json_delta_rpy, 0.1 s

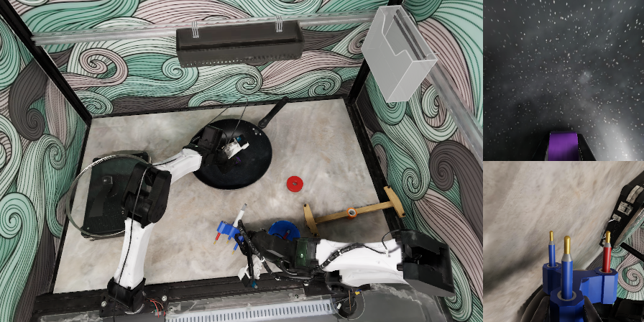R 135 -30 100, 50 61 -62, 1 71 70, 24. L 458 -38 19, 27 -59 -76, -91 -40 0, 20. Camera -116 -31 968, 52 -2 -86, -9 -100 -3

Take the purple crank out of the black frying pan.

{"right": {"grip": 0.00}, "left": {"position": {"x": -5.3, "y": 3.1, "z": 10.8}, "rotation": {"roll": 0.4, "pitch": 0.4, "yaw": -0.1}, "grip": 0.00}}
